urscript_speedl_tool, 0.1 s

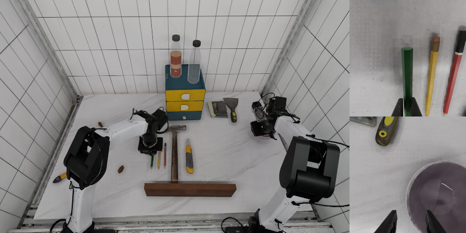R 388 716 523, 4 87 49, 97 -14 17, 36. L -102 772 424, 1 100 0, 100 -1 -2, 7. Camera 805, 0 77 64, 100 0 0

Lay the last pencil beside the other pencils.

speedl(in_tool([0.000, 0.000, 0.000, 0.00, 0.00, 0.00]), a=5) # right
rq_move(156) # right
speedl(in_tool([0.002, -0.002, 0.030, -0.01, 0.02, 0.00]), a=5) # left
rq_move(255) # left
